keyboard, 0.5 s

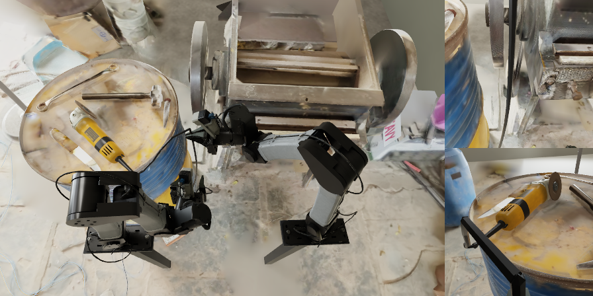R -92 714 432, -97 20 12, 13 2 99, 5. L -87 830 335, 13 29 95, 99 -7 -11, 65. Camera 880, 1 88 48, 100 -2 0

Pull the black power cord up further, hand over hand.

R> x5 L> d5 f44 w45 i1 q3 x1
